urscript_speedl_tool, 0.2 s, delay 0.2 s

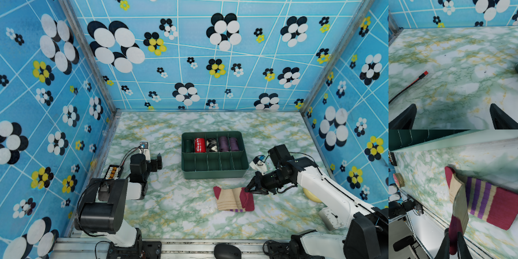R 209 760 311, -66 75 -2, 75 66 -1, 9. L -220 810 504, 0 43 90, 100 3 -1, 90. Camera 879, -1 77 63, 100 1 0

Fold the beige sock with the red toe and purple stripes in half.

speedl(in_tool([-0.001, 0.078, 0.007, 0.22, -0.02, -0.07]), a=5) # right
rq_move(255) # right
speedl(in_tool([0.000, 0.000, 0.000, 0.00, 0.00, 0.00]), a=5) # left
rq_move(0) # left
